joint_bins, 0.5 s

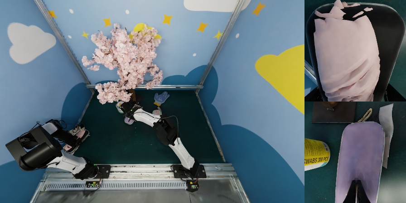R joints 55 135 110 -35 17 69, 399 104 57, 51 16 -84, -29 -89 -35, 4. L joints 48 96 54 -46 1 74, 189 503 28, 4 -1 -100, -43 -90 0, 83. Camera -52 -54 803, 63 -2 -78, -1 -100 2

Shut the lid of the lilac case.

134 85 60 152 121 128 28 128 128 128 128 128 128 118
